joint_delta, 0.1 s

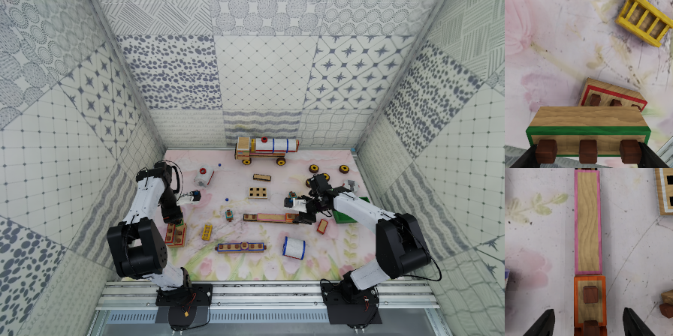R joints 17 90 55 -38 -27 -65, 286 -132 78, 11 52 -85, 99 -9 8, 55. L joints 12 90 75 -75 -1 79, 268 363 129, -3 0 -100, -93 -38 3, 77. Camera -112 59 894, 63 -1 -78, -1 -100 0

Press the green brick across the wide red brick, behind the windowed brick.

R500500500500500500499 L500433432517496618460
